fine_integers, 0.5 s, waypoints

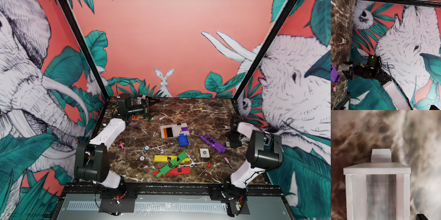R 287 -413 26, 2 -29 -96, -100 -7 0, 55. L 378 98 300, 34 -93 -11, 13 -7 99, 78. Camera -129 56 874, 64 -1 -77, 1 -100 1
28673,-41322,2628,21372,-19930,3224,5469,37807,9770,30001,16449,3737,1897,7803

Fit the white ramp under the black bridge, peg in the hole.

28722,-41311,4036,21377,-19941,3283,1570,37978,9698,28679,16691,3796,1736,7914
